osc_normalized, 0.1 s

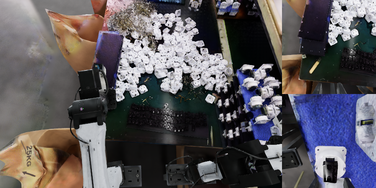R 65 -418 295, 6 2 -100, -20 -98 -3, 35. L 276 183 353, 55 -1 -83, -1 -100 0, 22. Camera -19 59 982, 43 -2 -90, -4 -100 0

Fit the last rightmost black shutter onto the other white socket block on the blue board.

[0.037, 0.064, 0.025, -0.051, -0.028, 0.002, 0.26, 0.000, 0.000, 0.000, 0.000, 0.000, 0.000, 0.53]
